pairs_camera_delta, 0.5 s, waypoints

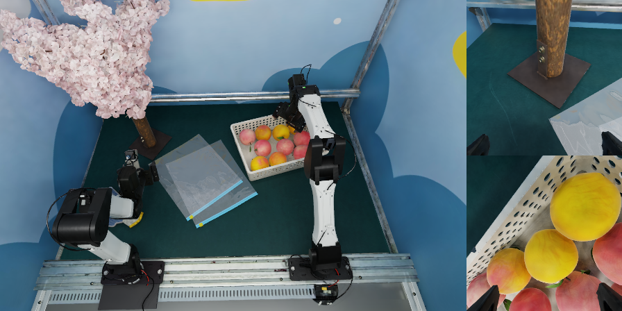R 215 -131 1114, -11 28 95, 85 53 -6, 83. L -357 40 1056, -13 -54 83, 99 -12 8, 91. Camera 966, -2 -56 -83

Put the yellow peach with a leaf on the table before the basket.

R: position x=-4 y=+31 z=+74 rotation rx=-3.8 ry=+0.2 rz=+0.0 grip=-2 | L: position x=+0 y=+0 z=+0
